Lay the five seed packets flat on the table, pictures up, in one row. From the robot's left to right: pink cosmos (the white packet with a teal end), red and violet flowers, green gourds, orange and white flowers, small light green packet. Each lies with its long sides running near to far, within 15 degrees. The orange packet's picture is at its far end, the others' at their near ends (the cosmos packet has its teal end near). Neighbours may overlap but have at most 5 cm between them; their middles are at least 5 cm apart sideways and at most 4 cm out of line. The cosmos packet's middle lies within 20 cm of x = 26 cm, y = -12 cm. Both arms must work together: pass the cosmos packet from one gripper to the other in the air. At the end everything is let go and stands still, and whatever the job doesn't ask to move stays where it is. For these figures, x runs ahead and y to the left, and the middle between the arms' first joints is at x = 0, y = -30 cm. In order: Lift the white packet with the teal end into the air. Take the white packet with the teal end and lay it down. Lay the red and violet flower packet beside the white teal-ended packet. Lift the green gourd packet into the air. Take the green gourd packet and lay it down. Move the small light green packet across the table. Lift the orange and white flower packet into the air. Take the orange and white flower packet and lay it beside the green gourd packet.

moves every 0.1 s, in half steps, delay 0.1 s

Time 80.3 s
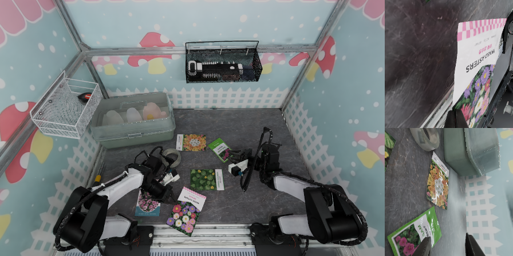C551 R542689361421533552494412547032 L481704309570567473562425475002

L448504543499460496499
L441516554502454495499
L442528560506452493499
L455550551507462495499
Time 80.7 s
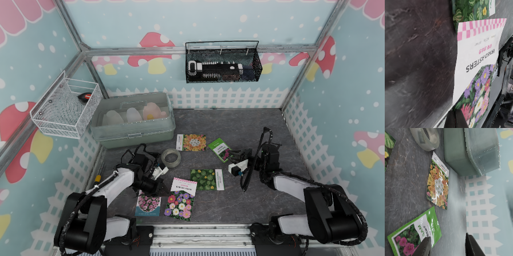C551 R542689361421533552494412547032 L473704318575565492565424489002

L466566541507472497499
L483570517499486498499
L494562500496492500499
L498544494496496500499
